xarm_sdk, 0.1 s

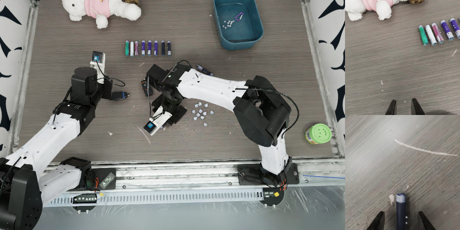R 191 37 24, -27 22 -94, 66 75 -1, 40. L 334 246 97, 78 -3 -62, -16 -97 -16, 20. Camera -44 26 861, 29 -2 -96, -3 -100 1
right.set_servo_cartesian([190.9, 37.5, 24.4, -179.2, -20.0, 138.8])
right.set_gripper_position(363)
left.set_servo_cartesian([334.0, 245.7, 97.3, -165.6, -49.9, -20.4])
left.set_gripper_position(181)

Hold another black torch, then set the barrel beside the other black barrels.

right.set_servo_cartesian([187.9, 36.8, 10.6, -177.3, -19.6, 138.1])
right.set_gripper_position(369)
left.set_servo_cartesian([342.4, 244.1, 117.1, -164.8, -54.1, -21.0])
left.set_gripper_position(183)
